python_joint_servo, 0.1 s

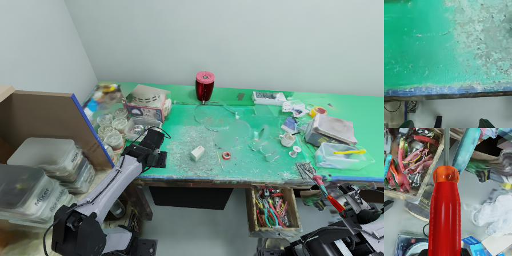R joints -71 69 62 -69 -23 -90, 143 -506 175, 44 -6 -89, 32 -92 22, 25. L joints -17 75 65 -51 -8 -15, 315 241 182, 50 0 -87, 0 -100 0, 54. Camera -105 77 868, 67 2 -74, 6 -100 3
right.servo_j([-1.238, 1.212, 1.079, -1.199, -0.397, -1.568])
right.gripper.move(0.025)
left.servo_j([-0.300, 1.309, 1.136, -0.886, -0.133, -0.263])
left.gripper.move(0.054)

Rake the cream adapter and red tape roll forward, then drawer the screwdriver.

right.servo_j([-1.237, 1.212, 1.072, -1.223, -0.414, -1.564])
right.gripper.move(0.000)
left.gripper.move(0.055)
